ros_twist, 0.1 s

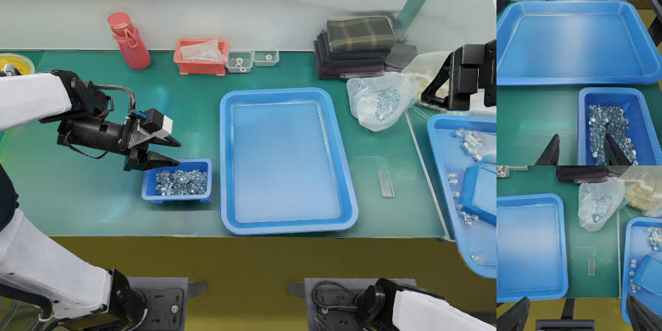R 272 -279 307, 45 0 -89, -1 -100 0, 92. L 300 165 85, 2 -82 -58, -100 -3 2, 41. Camera 59 3 557, 41 0 -91, 1 -100 0

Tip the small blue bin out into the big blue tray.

right_twist: {linear: {x: 0.000, y: 0.000, z: 0.000}, angular: {x: 0.00, y: 0.00, z: 0.00}}
right_gripper: {position: 0.092}
left_twist: {linear: {x: 0.000, y: 0.000, z: 0.000}, angular: {x: 0.00, y: 0.00, z: 0.00}}
left_gripper: {position: 0.040}
